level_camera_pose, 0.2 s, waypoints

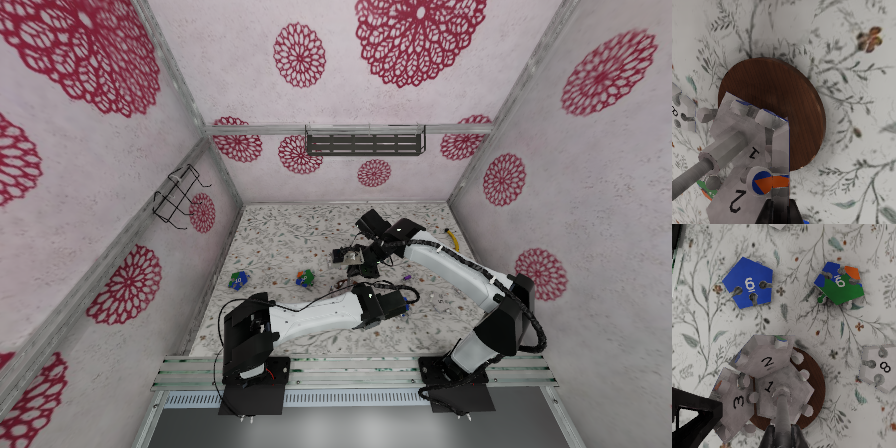R 45 602 296, -54 84 -8, -14 0 99, 10. L 61 690 227, -7 90 44, 18 44 -88, 8. Camera 799, 0 77 64, 100 0 0
R511650324446584492486500599010 L515673307493590544518544412008

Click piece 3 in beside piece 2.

R513654323451587490486504599000 L515672307492589545520545413000
